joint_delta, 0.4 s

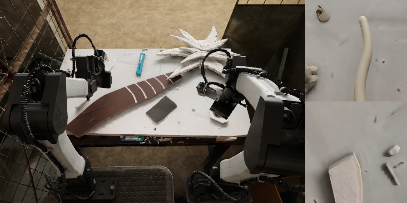R joints -8 83 52 -48 0 -62, 270 -261 61, 17 -3 -98, 79 -59 16, 54. L joints 1 100 47 13 10 6, 446 201 55, 76 -15 -63, -17 -98 3, 8. Camera -117 -8 705, 55 1 -84, 0 -100 -1

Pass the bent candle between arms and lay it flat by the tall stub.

R500500500500501500499 L503581464640445472494
